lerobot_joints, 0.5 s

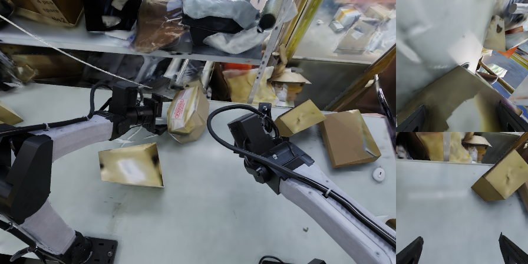R joints 35 91 65 -40 34 30, 348 -175 143, 62 -25 -75, -11 -97 23, 91. L joints -13 112 62 6 31 -97, 450 122 63, 49 -63 -60, 75 -5 66, 87. Camera 99 -20 700, 41 5 -91, 11 -99 0
{"right_j1.pos": 35.4, "right_j2.pos": 90.6, "right_j3.pos": 65.2, "right_j4.pos": -39.7, "right_j5.pos": 34.5, "right_j6.pos": 29.7, "right_grip.pos": 99, "left_j1.pos": -12.6, "left_j2.pos": 112.5, "left_j3.pos": 61.8, "left_j4.pos": 6.1, "left_j5.pos": 30.9, "left_j6.pos": -97.3, "left_grip.pos": 94}

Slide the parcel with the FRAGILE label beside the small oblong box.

{"right_j1.pos": 44.2, "right_j2.pos": 86.0, "right_j3.pos": 55.3, "right_j4.pos": -29.8, "right_j5.pos": 41.6, "right_j6.pos": 16.6, "right_grip.pos": 100, "left_j1.pos": -21.2, "left_j2.pos": 119.8, "left_j3.pos": 71.7, "left_j4.pos": 6.2, "left_j5.pos": 24.4, "left_j6.pos": -104.4, "left_grip.pos": 94}
